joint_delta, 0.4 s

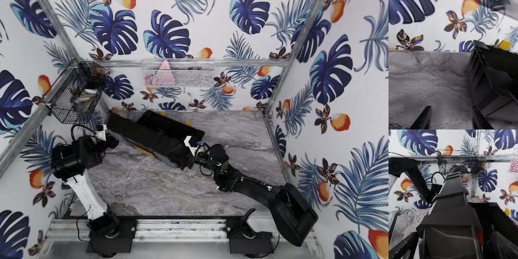R joints 40 74 35 41 -24 2, 264 11 279, 43 90 3, 90 -43 -2, 92. L joints 27 126 56 52 52 -1, 488 406 82, 88 -44 -19, -38 -88 27, 50. Camera -125 -60 894, 63 0 -78, 0 -100 0

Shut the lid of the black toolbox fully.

R359600538592412824501 L500500500500500500499
